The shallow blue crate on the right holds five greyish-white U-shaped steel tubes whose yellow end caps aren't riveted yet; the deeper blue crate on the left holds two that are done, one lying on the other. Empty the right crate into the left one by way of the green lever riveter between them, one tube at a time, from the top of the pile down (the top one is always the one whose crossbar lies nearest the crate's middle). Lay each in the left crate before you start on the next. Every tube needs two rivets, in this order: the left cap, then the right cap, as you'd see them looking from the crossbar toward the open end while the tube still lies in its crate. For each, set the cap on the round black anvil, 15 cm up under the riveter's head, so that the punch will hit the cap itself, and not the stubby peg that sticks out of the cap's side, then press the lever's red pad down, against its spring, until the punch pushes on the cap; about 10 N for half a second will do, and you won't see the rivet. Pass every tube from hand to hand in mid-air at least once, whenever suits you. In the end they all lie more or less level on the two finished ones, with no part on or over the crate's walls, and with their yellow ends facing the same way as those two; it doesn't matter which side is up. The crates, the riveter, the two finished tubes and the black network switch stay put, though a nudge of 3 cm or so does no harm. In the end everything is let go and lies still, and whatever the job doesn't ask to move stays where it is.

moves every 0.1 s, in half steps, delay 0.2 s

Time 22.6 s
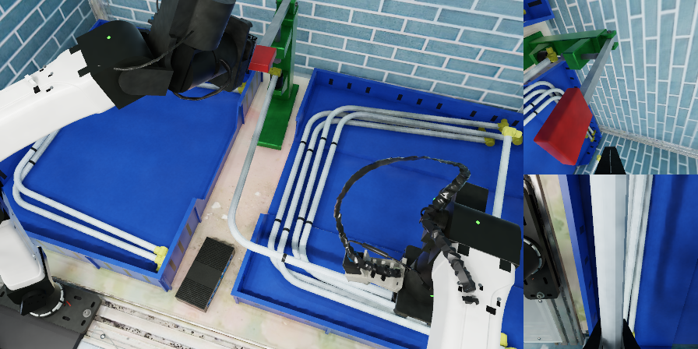C558 R552665296496600498536503593012 L491607385547543577531410531000

L505600496471502515500
L506608500470502518500
L506618500468502518500
L508604498472502517500
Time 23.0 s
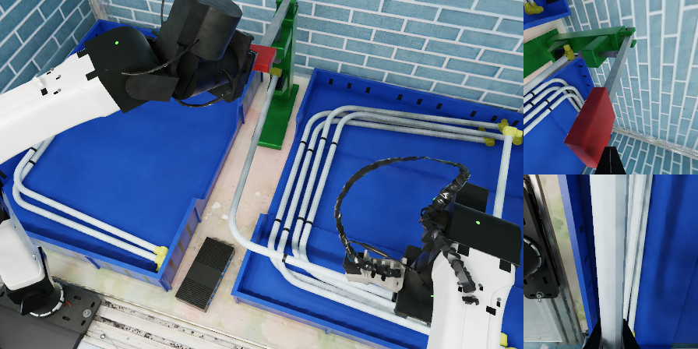C558 R552665296497600498536503593012 L491613383546549574534413536000

L505604494472502519500
L505602494472502519500
L503604495473502521500
L503604495473502521500
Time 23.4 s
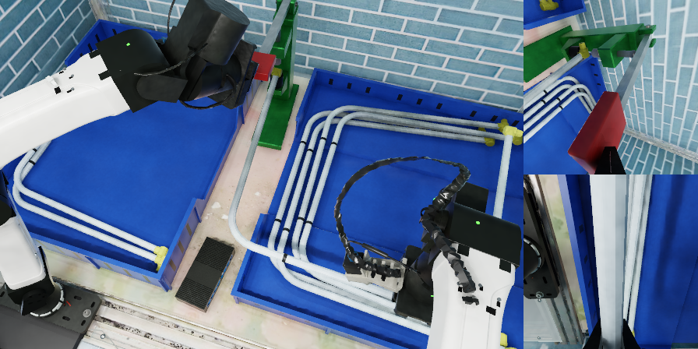C558 R552665296497600498536503593012 L491620384544555571536417542000

L500598494475502520500
L500594494474500519500
L498590492476500518500
L498590492476500518500
